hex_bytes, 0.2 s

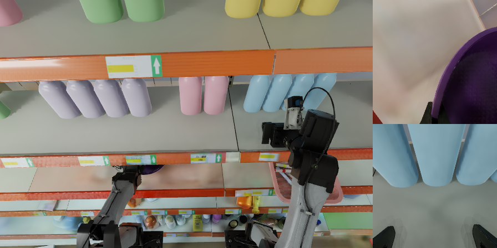R 276 579 386, -1 57 82, 100 2 0, 92. L -268 916 385, -28 82 51, 49 -33 80, 7. Camera 984, -2 82 57, 100 3 0

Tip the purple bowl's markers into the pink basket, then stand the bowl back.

800800800800800800000A506488B58D9884725FFF
